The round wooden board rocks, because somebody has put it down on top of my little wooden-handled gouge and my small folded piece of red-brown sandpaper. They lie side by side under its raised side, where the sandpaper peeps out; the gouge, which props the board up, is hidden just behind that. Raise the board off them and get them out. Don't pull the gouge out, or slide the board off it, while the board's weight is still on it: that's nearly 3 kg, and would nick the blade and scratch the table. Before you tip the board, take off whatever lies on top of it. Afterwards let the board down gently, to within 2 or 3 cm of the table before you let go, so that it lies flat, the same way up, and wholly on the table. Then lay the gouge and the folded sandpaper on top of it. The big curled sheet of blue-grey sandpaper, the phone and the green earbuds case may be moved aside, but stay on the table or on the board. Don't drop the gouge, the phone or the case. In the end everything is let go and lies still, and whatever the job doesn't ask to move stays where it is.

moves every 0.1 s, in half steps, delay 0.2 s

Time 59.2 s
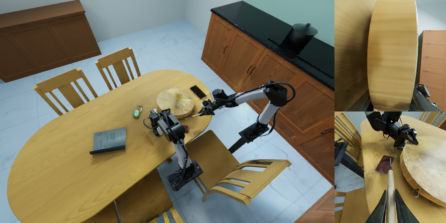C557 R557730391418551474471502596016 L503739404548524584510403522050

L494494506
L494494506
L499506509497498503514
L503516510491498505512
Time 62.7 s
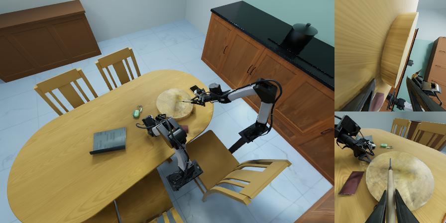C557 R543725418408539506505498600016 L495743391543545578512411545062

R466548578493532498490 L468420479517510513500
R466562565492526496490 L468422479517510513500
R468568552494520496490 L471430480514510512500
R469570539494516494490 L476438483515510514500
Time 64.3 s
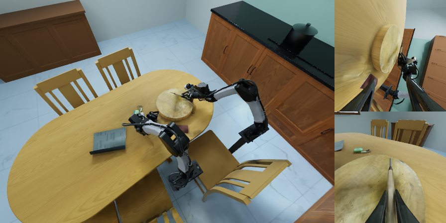C557 R528735440411536528530501595016 L483721382544545578514411543062

R498546492498500492490 L499480496511506507500
R498546492498500492490 L501482496511506507500
R498546492498500492490 L501482496511506507500
R499540492496500493490 L501484496508506506500
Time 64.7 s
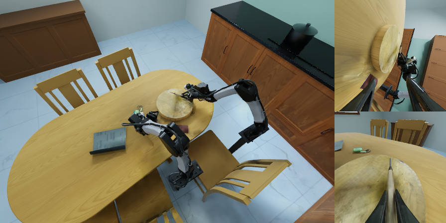C557 R527735441411536529531500595016 L482720382544544578515411542062

R498524492 L499488498506504504500
R496508493 L500494500505502503500
R497502497
hold
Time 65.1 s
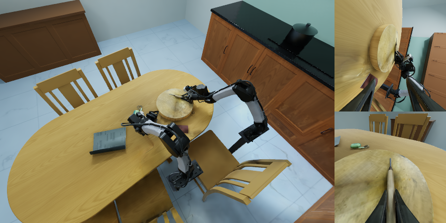C557 R527740440412539528531501595016 L482718382545543579518410539062

hold
L500504500
R502504499 L499504498
L501506497
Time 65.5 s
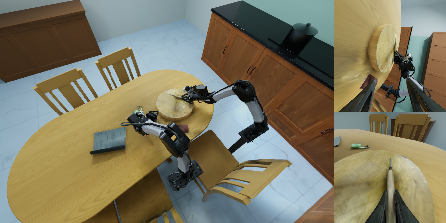C557 R527740440412538528531501595016 L482717382545542579519409537062

L501504497
L502504499
L502504499
L502504499
L502504499
L502504499
L502504499
L502504499
L502504499
L502504499
L502504499
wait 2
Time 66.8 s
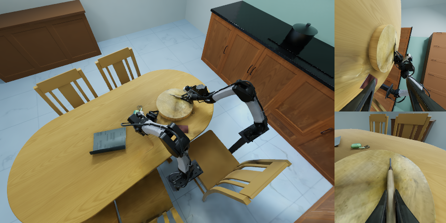C557 R527740440412539528531501595016 L482718382544542579518409538062

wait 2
R500500500500500500540
R502502499500500500540
R502502499500500500540
R500502500500500500538
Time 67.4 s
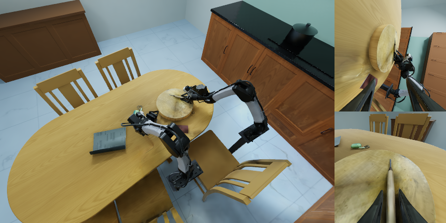C557 R527740440412539528531501595042 L482718382544542579518409538062

R502502499500500500529
R502502499500500500510
hold
hold
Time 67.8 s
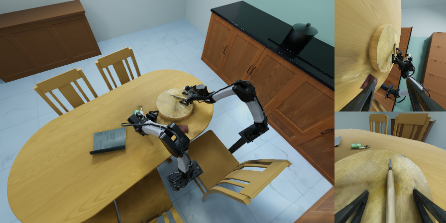C557 R527740440412539528531501595091 L482718382545542579518409538062

hold
R509480495
R518460492
R525436460501496497500
R528414430503492495500
R512416412504488499500
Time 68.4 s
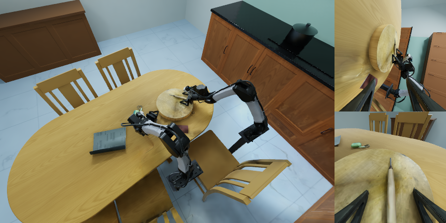C557 R529741438413541527531502595091 L482718382544542579518409538062

R495424405507486502500
R494452409506488500500
R499472412503490495500
R500474416503490495500
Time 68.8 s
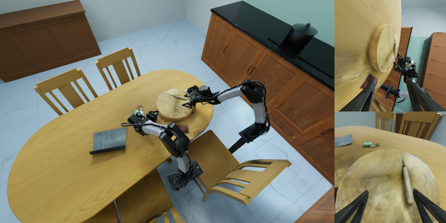C557 R531734424413545521525502597091 L482718382544542579518409538062

R499462418504492499500
R497458417504492499500
R496460415504492499500
R497462417502492499500
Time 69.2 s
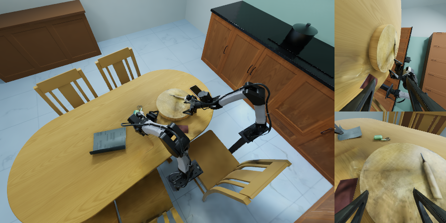C557 R530736409415550515518501598091 L482718382544542579518409538062

R499464418502492499500
R499466418502492499500
R497466419502492499500
R498478421502494499500
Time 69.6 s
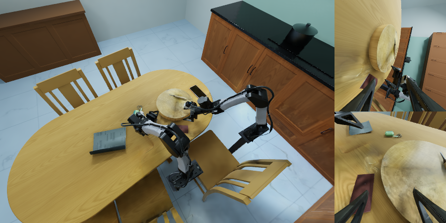C557 R530737393417555509511501599091 L482718382544542579518409538062

R497490425500494500500
R499500431500496500500
R501520451500498500500
R501538470
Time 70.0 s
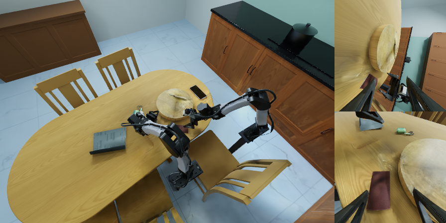C557 R529738379418557504505500600091 L482718382544542579518409538062

R504554486501500496500
R509560489499500492500
R507546489
R503530491
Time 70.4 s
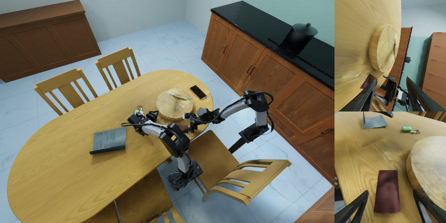C557 R528743375418556503504500600091 L482718382544542579518409538062

R504526492
R504526494
R505526496
R505524496
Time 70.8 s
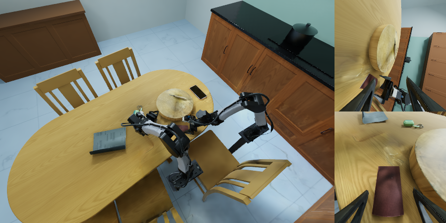C557 R529748374418557503504501600091 L482718382544542579518409538062

R505524496
R505520496
R505514496
R505508496
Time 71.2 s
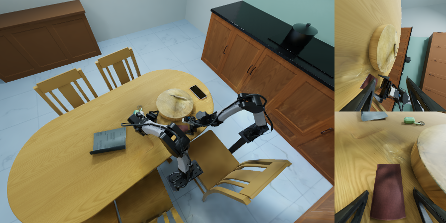C557 R529751374418557503504501600091 L482718382544542579518409538062

R503504497
R503504497
R503504497
R503504497
R503504497
R503504497
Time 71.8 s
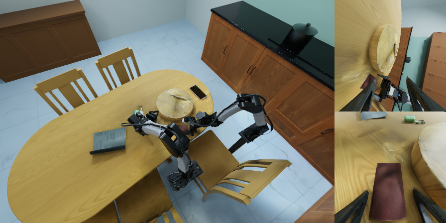C557 R529752374418557503504501600091 L482718382544542579518409538062

R503504497
R501504497
R502504499
R501504497
R502504499
R502504499
R502504499
hold
hold
R502504499
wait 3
R502502499500500500470
R502502499500500500470
R501502502502500499486
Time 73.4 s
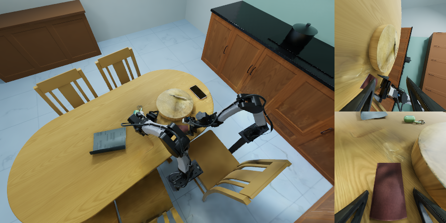C557 R529752374418557503504501600083 L482718382544542579518409538062

R502502506502502499495
R502502506502502499495
R502502506501502497495
R501502504502502499505
R501502504
R501478504
R501454504
R497408509
R490364516
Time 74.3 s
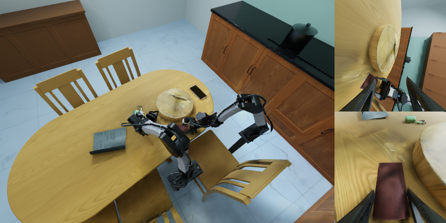C557 R529752373418558503504501600067 L482718382544542579518409538062

R470348551500508513500
R454356546502508525500
R442352575502514531500
R449378583502514525500
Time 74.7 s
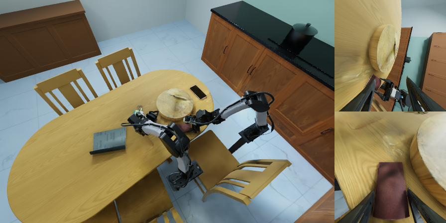C557 R533747375426567504505500600067 L482718382544542579518409538062

R447388597502516525500
R451394583503516528500
R452406608507524527500
R459416608510528524500
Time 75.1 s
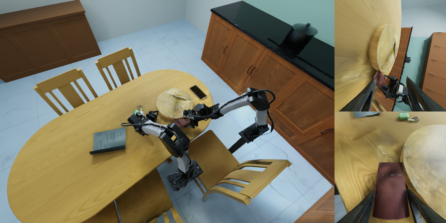C557 R530741381425567503506503600067 L482718382544542579518409538062

R455416634512534524500
R460420632513536521500
R464420629516536522500
R469420627517538522500
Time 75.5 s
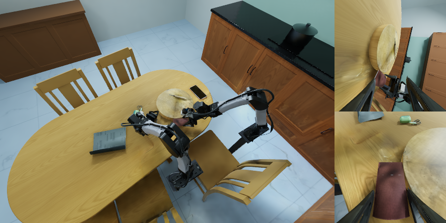C557 R528740382425566498503507600067 L482718382544542579518409538062

R471420627519540521500
R471420627519540521500
R471420627519540521500
R471420627519540521500
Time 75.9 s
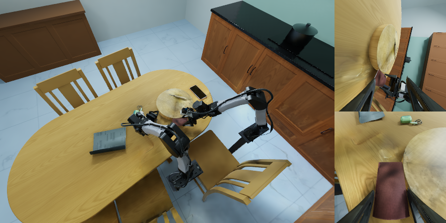C557 R527740382425566497502508600066 L482718382544542579518409538062

R471420627519540521500
R471420627519540521500
R471420627519540521500
R471420627519540521500
R471420627519540521500
R471420627519540521500
R500500500500500500500
hold
R498498507
R494490508
R492480509500502506500
R490478509500502506500
R490478509500502506500
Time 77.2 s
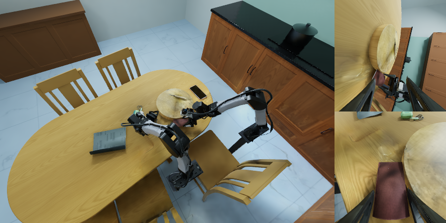C557 R529742382426567497503508600066 L482718382544542579518409538062

R490478509500502506500
R490478509500502506500
R492462507504504511500
R491446505505504515500
R491424505509506522500
R493402504513506527500
R488392527515514529500
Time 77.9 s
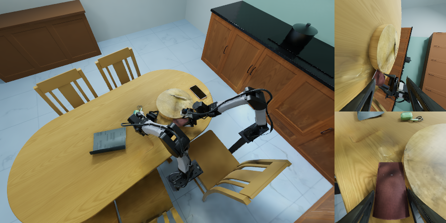C557 R528741382425566497503508600066 L482718382544542579518409538062

R482396550514518525500
R482430569509520516500
R477450585506522511500
R474454569503516510500
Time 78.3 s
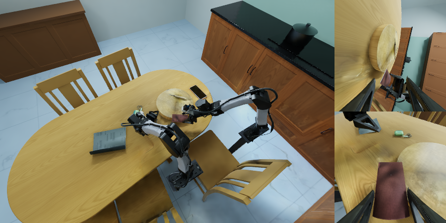C557 R527732386419558506508502600066 L482718382544542579518409538062

R471470566502514506500
R473492565501514502500
R476498556498514501500
R474502563499514503500
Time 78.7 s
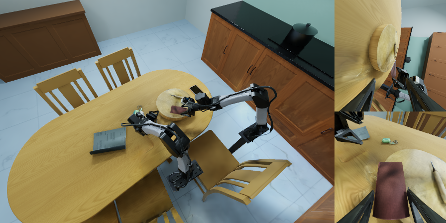C557 R524726399418555516519500598066 L482718382544542579518409538062

R469500560499514503500
R472500549499512503500
R474512536499508503500
R472516524499504504500
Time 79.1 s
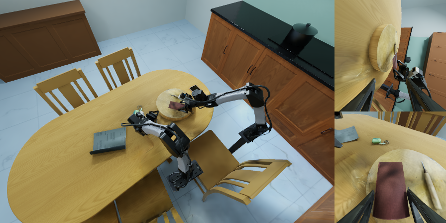C557 R521729410420556523527499596066 L482718382544542579518409538062

R470520518497504505500
R474516517
R478500511
R479494507500502506500
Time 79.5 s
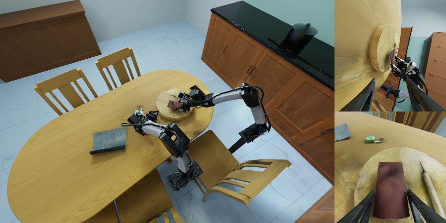C557 R519734414422557525530499596066 L482718382544542579518409538062

R478494505500500506500
R476500503500500506500
R478506503
R480506502
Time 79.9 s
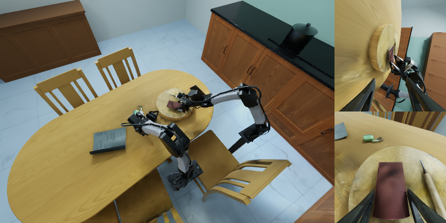C557 R518736415422557526530499595066 L482718382544542579518409538062

R480502502
R480494502
R482490502
R483486499500500506500
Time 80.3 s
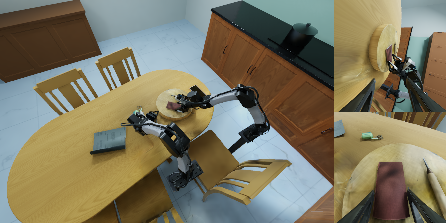C557 R517739416422557526530499595066 L482718382544542579518409538062

R483486499500500506500
R483486499
R483486499498500507500
R489490497
R492496496
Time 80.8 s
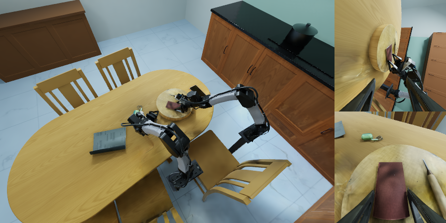C557 R516738416422556526531499595066 L482718382544542579518409538062

R496500495
R496500495
R499500496
hold
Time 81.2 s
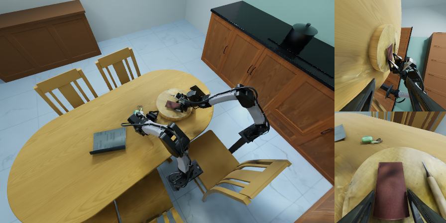C557 R515738417421555526532500595066 L482718382544542579518409538062

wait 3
R499508498500498500520
R499518498499498498520
R505496496499498498511
R511470494
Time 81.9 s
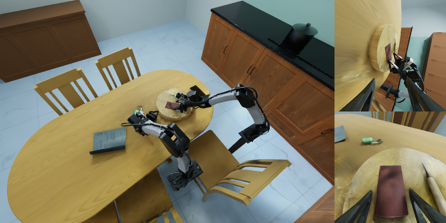C557 R514737417420554526532500595080 L482718382544542579518409538062

R526424490
R536378487
R557340480505498509500
R545366483506498511500
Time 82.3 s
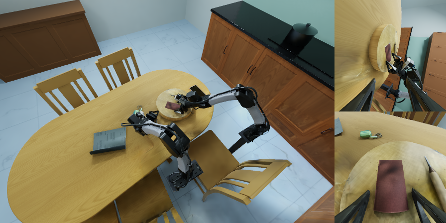C557 R517739416424560525532500595085 L482718382544542579518409538062

R562392478502498508500
R581424472
R602422465
R586410473
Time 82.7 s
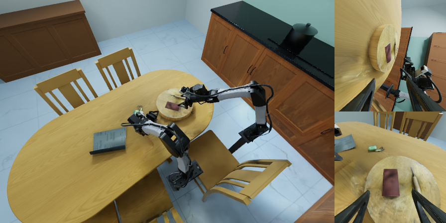C557 R523718414421555526532500595085 L482718382544542579518409538062

R570414477
R548450485
R532486490
R523502493
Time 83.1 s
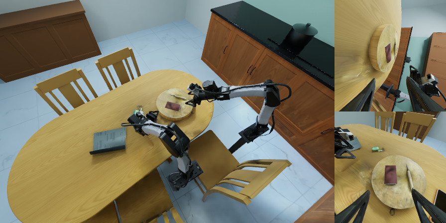C557 R534705410420554527531500595085 L482718382544542579518409538062

R523504493
R521502493
R521500493
R516492497
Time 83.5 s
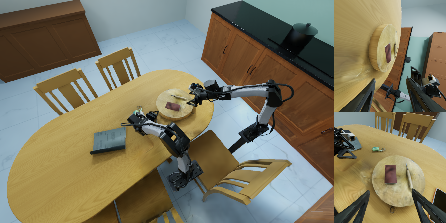C557 R535705409420554526531500595085 L482718382544542579518409538062

R510486499
R506490500
hold
R501506502
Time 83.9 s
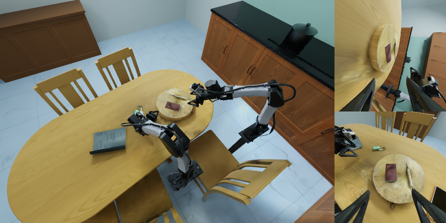C557 R537704409420555526531500595085 L482718382544542579518409538062

R501504502
hold
hold
hold
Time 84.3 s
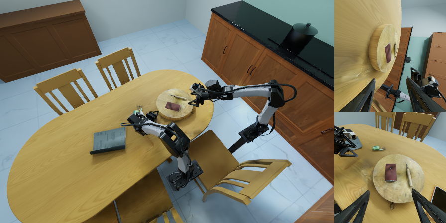C557 R538704409420555526531501595085 L482718382544542579518409538062

hold
hold
hold
hold
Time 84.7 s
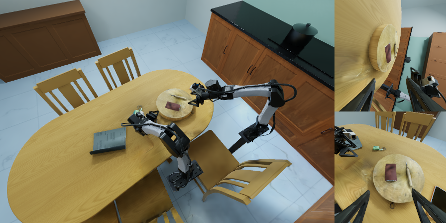C557 R538704409420555526531501595085 L482718382544542579518409538062

hold
hold
hold
hold
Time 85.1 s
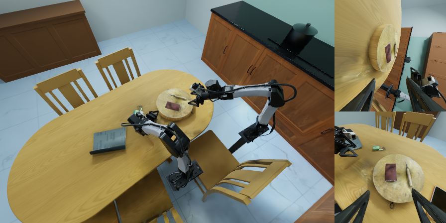C557 R538704409420555526531500595085 L482718382544542579518409538062

hold
hold
hold
hold
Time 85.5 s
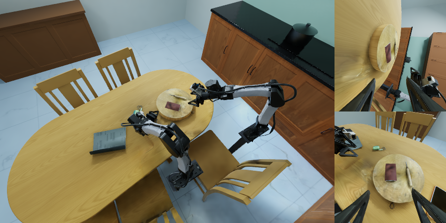C557 R538704409420555526531500595085 L482718382544542579518409538062

done
